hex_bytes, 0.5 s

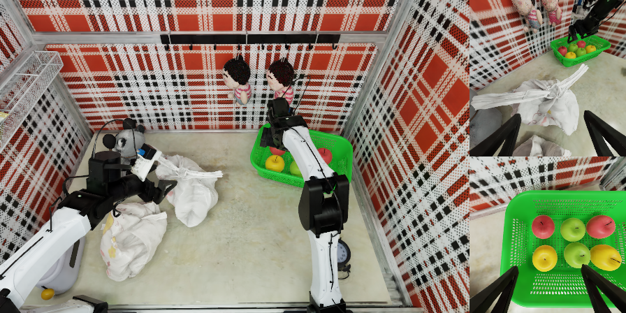R 173 729 666, 16 84 52, 96 0 -29, 91. L -211 652 469, 57 49 66, 76 -1 -65, 91. Camera 889, 0 77 64, 100 0 0

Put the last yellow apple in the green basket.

8098057F77FE8077FE0007FF8057FD80080080000B
